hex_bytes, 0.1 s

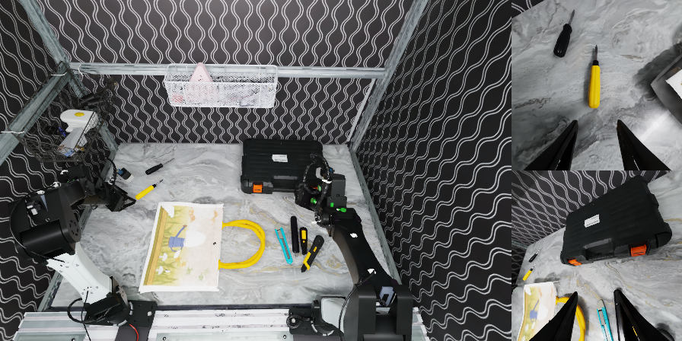R 181 723 483, -28 63 73, 89 45 -5, 52. L -467 836 533, 37 78 50, 79 2 -62, 49. Camera 893, 2 78 63, 100 -3 0

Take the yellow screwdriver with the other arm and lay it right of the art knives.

8008008008008008007448008008008008037F7757
